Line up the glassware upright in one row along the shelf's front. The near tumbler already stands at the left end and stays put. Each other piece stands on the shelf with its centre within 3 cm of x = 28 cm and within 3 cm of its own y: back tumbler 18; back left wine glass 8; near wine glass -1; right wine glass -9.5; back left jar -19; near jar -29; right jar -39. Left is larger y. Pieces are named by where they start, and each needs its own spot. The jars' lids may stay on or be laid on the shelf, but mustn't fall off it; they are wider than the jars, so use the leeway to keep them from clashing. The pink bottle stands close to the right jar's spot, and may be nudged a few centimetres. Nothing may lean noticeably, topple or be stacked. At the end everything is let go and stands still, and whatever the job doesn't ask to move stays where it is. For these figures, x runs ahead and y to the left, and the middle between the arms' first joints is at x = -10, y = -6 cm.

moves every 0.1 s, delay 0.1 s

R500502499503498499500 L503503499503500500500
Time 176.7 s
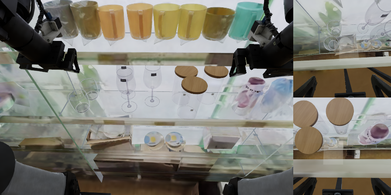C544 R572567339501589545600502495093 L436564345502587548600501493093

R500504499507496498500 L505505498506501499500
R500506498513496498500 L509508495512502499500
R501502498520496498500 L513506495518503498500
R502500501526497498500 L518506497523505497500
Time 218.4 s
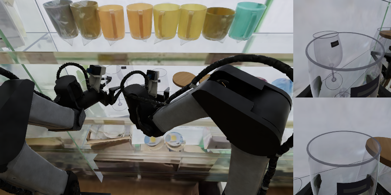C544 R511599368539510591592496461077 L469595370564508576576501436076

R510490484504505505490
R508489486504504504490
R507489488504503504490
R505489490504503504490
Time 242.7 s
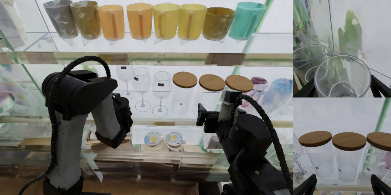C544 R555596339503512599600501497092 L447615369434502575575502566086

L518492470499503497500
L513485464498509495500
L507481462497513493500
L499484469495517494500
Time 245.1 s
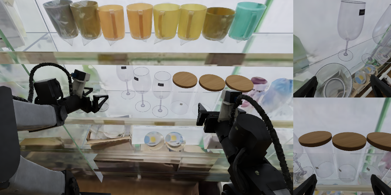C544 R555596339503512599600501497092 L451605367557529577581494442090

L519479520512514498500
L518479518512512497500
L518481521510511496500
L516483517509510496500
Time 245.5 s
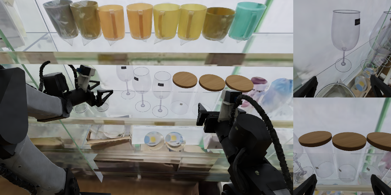C544 R555596339503512599600501497092 L456603374567521571573497432090

L514485514508508496500
L512486512507507496500
L511488510506506496500
L510488509505505497500
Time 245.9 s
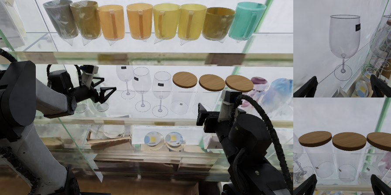C544 R555596339503512599600501497092 L459602378572516568569498427090

L510488509505504497500
L510489509505504497500
L509491508505504497500
L507491505504503497500
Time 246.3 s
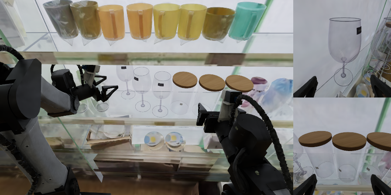C544 R555596339503512599600501497092 L461602381574513566567498425090

L505489503503502498500
L505488502503502499500
L505489501502502499500
L505490502502502499500
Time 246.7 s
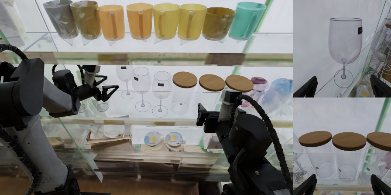C544 R555596339503512599600501497092 L461602381575511565566498425090

L504491501
L502493501
L501496500
L500497500
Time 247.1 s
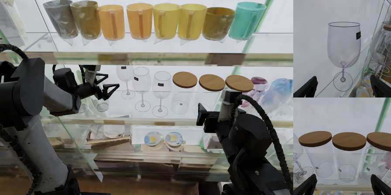C544 R555596339503512599600501497092 L462601382576510564565499424090

L500497500
L500498500
L500497500
L500498500
L500498500
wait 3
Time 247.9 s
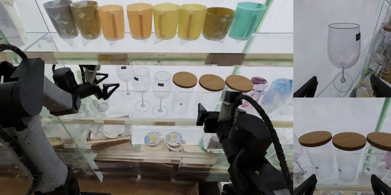C544 R555596339503512599600501497092 L462600382576509564565499424090

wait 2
L506499504
L512499508501499500500
L517499513
L517501517500495500500
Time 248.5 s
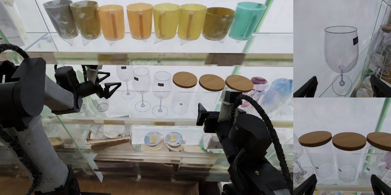C544 R555596339503512599600501497092 L466599382577508563563500422090

L516505522499492500500
L516510525497490499500
L513514525496489499500
L509514524495489499500
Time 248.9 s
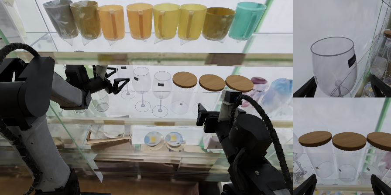C544 R555596339503512599600501497092 L475596388576507565565503424090

L503514520496490499500
L501513517496491499500
L497515512496493500500
L496514509496494500500
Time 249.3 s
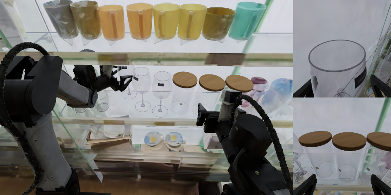C544 R555596339503512599600501497092 L477596391573507568568502427090

L495513507496496500478
L496514506496496500478
L496514505496497500488
L497514505496497500494
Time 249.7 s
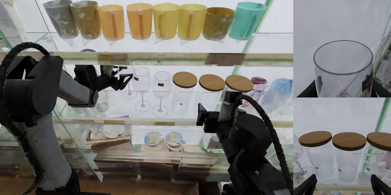C544 R555596339503512599600501497092 L477596392571507570570502429075

L497514504496498500494
L497514503496498500494
L497509501497498500504
L497505499
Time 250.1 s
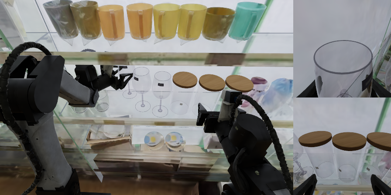C544 R555596339503512599600501497092 L477596393570506571571502429075

L496500498498499500500
L496495497
L493495491498496500500
L490495485498494500500
L485496475499490500500
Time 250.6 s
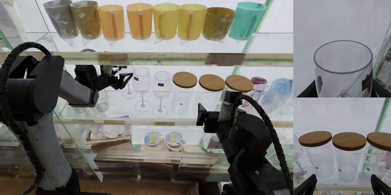C544 R555596339503512599600501497092 L476596392568507573573502432075

L481496469500488500500
L481495464500486499500
L482495465500485499500
L486495475500488499500
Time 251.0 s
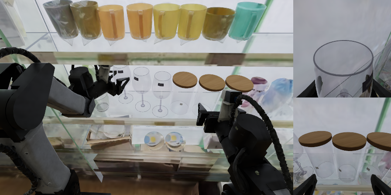C544 R555596339503512599600501497092 L472596383560508580580502440075

L491495479501489499500
L496494481501491499500
L498494478501491499500
L498494480501493499500
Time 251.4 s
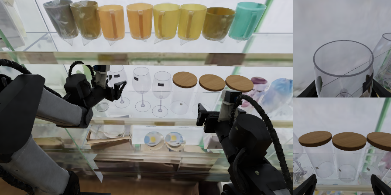C544 R555596339503512599600501497092 L469596376549508587587501450075

L498494486501495499500
L498494488502496499500
L499494488502496498500
L500494486502496498500
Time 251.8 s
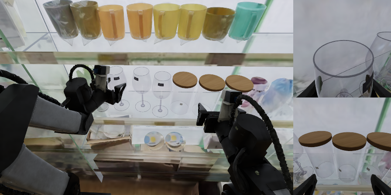C544 R555596339503512599600501497092 L469596373545509589589501455075

L501494486502496499500
L501494486501497499500
L501494489
L500494492
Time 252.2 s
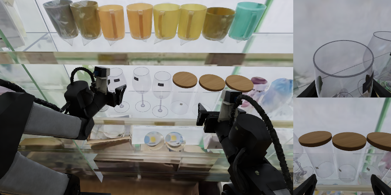C544 R555596339503512599600501497092 L469596370541509591591501458075

L500494495
L500494495
L500494495
L500494495
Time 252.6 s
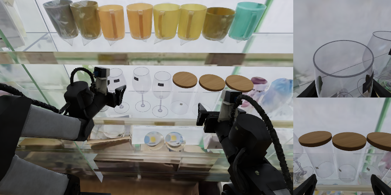C544 R555596339503512599600501497092 L469596370541509591591501459075

L501494497
L501494499
L501495500
L501495500
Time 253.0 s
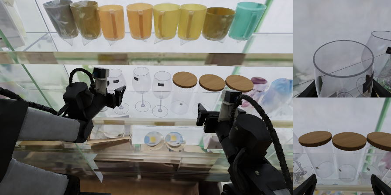C544 R555596339503512599600501497092 L469596369540509591591500459075

L501495500
L500495500
L500495501
L500495501
L500495501
L500495501
L500495501
L500496500
L500497500
L500498500
hold
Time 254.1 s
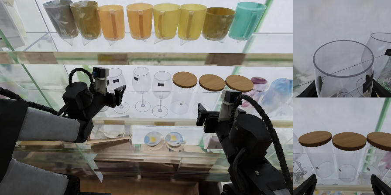C544 R555596339503512599600501497092 L469595369540508591591500459075

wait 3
L500502500
L500505500498500500500
L500508499
L499512499496500501500
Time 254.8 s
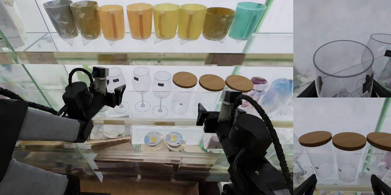C544 R555596339503512599600501497092 L469595369540507591591501459075

L499512499496500501500
L500511499496500501500
L501511499496500501514
L500511499496500501513
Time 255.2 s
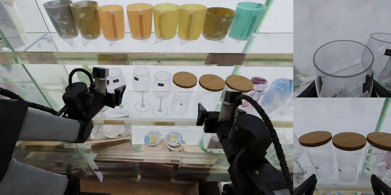C544 R555596339503512599600501497092 L469595369540507591591501459076

L499511500496500501509
L499513500495500501500
L500513499495500501500
L501512499495500501500
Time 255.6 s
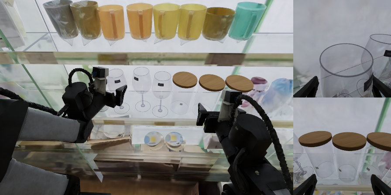C544 R555596339503512599600501497092 L469594369541507591591501459087

L498510495496500501500
L495506490498500500500
L493502484
L492497481
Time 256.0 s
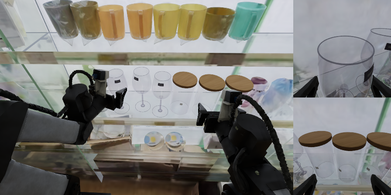C544 R555596339503512599600501497092 L468597367540510591591500459087

L490495475501499500500
L489497471500498500500
L491500476
L490502481497496501507
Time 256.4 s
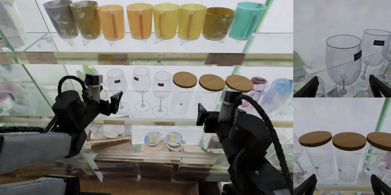C544 R555596339503512599600501497092 L465595359539507592592500461087

L489507485495494501507
L488507485494493501500
L487508488494492501500
L488510491494492501500
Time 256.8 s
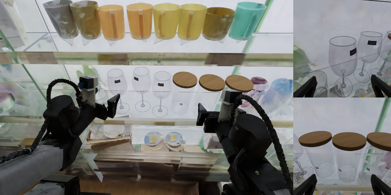C544 R555596339503512599600501497092 L463592353536506593593501464092

L489513493494493501500
L489512495494493501500
L489508495495492501500
L489505495496491501500
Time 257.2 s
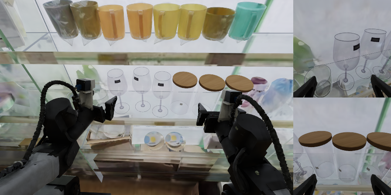C544 R555596339503512599600501497092 L460594351531510595595500469092

L489504496496491500500
L492505498496494500500
L494505500497495500500
L496503500498497500500
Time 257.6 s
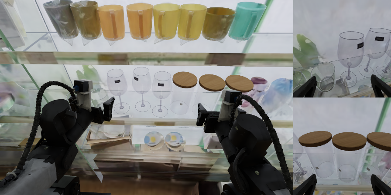C544 R555596339503512599600501497092 L458594349525512596597501475092

L497500500
L497499500
L498498501
L499497501
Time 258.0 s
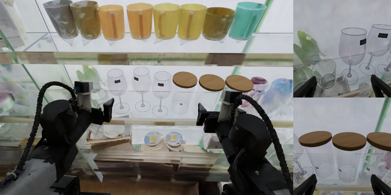C544 R555596339503512599600501497092 L457595349523514596597501476092

L499496501
L500495501
L500496501
L500496501
L500496500
L500496500
L501496501
L501498501
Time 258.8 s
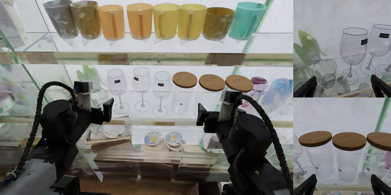C544 R555596339503512599600501497092 L457595349523514596597500477092

hold
hold
hold
hold
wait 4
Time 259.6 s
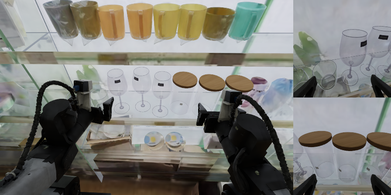C544 R555596339503512599600501497092 L457594349523513597597501477092

hold
hold
hold
hold
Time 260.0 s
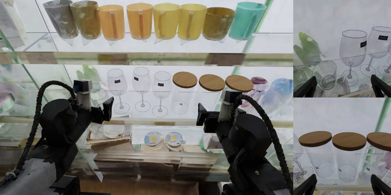C544 R555596339503512599600501497092 L457594349523513597597501477092

hold
hold
hold
hold
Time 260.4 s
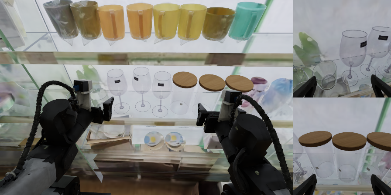C544 R555596339503512599600501497092 L457594349523513597597501477092

done
